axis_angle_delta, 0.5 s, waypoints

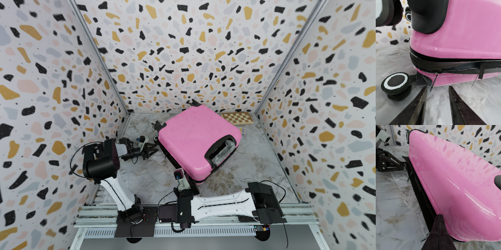R 145 58 166, 92 -1 -40, 13 -93 33, 0. L 356 261 77, 38 -91 -18, -89 -42 20, 40. Camera -58 63 802, 64 -2 -77, -1 -100 1

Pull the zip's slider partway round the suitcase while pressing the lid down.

right position: 0.3 0.0 -0.1; rotation: 0.37 0.92 -0.12 1.7; gripper: 0.1
left position: 0.8 0.2 0.7; rotation: 0.71 -0.71 0.02 5.1; gripper: 4.1
